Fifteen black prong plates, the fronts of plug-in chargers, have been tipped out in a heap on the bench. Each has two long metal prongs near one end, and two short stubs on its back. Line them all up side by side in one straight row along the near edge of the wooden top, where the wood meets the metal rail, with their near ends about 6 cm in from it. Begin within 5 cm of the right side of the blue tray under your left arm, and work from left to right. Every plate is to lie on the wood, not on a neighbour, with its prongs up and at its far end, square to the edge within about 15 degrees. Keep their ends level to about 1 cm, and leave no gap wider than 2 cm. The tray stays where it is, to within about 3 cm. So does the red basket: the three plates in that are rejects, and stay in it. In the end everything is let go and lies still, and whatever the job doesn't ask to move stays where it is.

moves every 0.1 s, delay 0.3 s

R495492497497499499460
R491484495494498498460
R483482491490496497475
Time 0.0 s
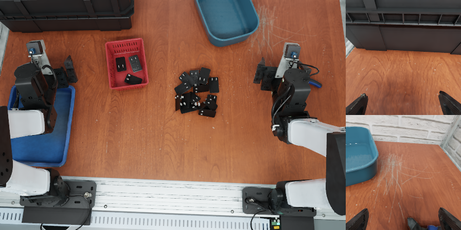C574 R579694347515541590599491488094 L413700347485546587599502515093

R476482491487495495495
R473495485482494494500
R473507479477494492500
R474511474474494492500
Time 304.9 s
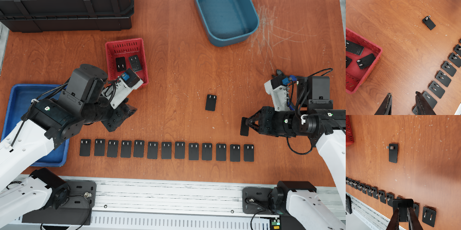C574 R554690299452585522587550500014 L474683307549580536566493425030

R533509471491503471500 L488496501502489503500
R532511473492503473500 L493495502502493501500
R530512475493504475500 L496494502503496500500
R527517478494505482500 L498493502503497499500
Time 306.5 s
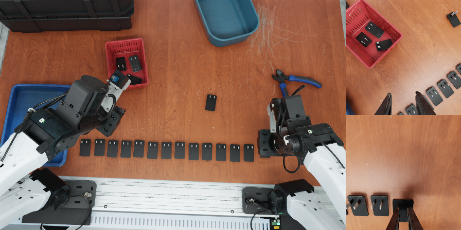C574 R568704287498599514600502500014 L467683306533583545580501440030

R504509488496503498500 L500498501
R505507488496503497500 L501498501
R505507487495503497500 L501498500
R505507487495503497500 L501498500
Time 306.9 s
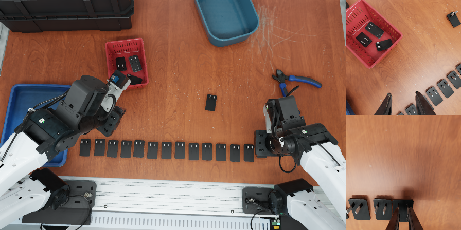C574 R567706287498599514600502501014 L467683306533583545580501440030

R506507487495503497500
R505506488496503498500 L501498501
R504503491496502498500
R502501494
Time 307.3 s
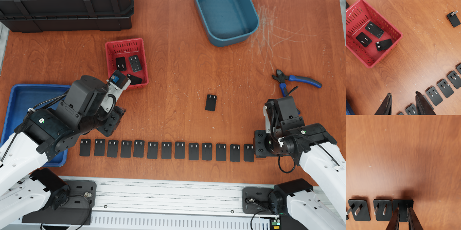C574 R567707287498599514600502500014 L467683306533583545580501440030

R501500497
hold
hold
hold
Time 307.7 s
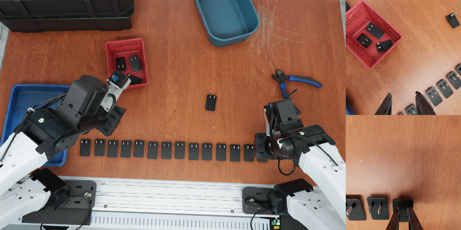C574 R568708285500599511600500497014 L467683306533582546580501440030

hold
hold
R500499501501500501514
R500499501501500501513
R500499501501500501509
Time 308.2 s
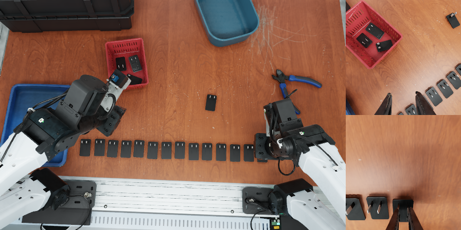C574 R568708284501599510600500497014 L467683306533582546580501440030

hold
hold
hold
R499495500
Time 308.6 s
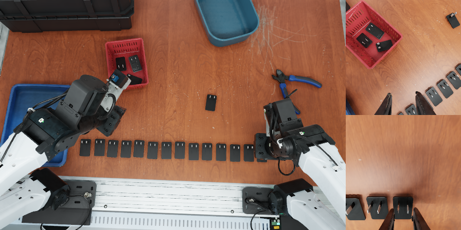C574 R568708284500599510600500497026 L467683306533582546580501440030

R500491499
R499478498
R499466499
R490462509
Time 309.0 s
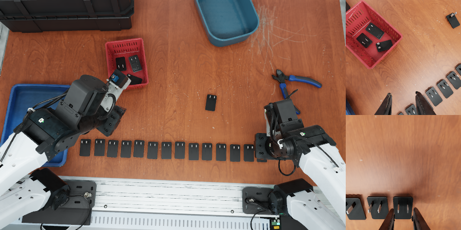C574 R568708284500599511600500497026 L467683306533582546580501440030

R483466515499501500500
R475481521497503500521
R472493526497505499521
R480499520499506499511
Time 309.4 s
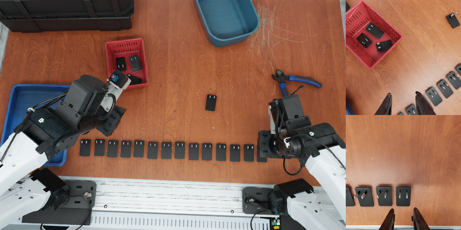C574 R567698286500599513600501498026 L467683306533582546580501440030

R479499525503506500500
R476497531505506501500
R472499535504506500500
R470500538505506501500
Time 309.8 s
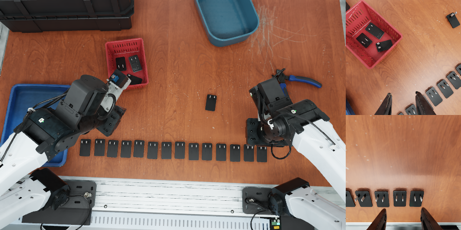C574 R560697291501600506600499498046 L467683306533583546580501440030

R471500536505506501500
R473499534505506501500
R474499532504505500500
R476500530504505500500
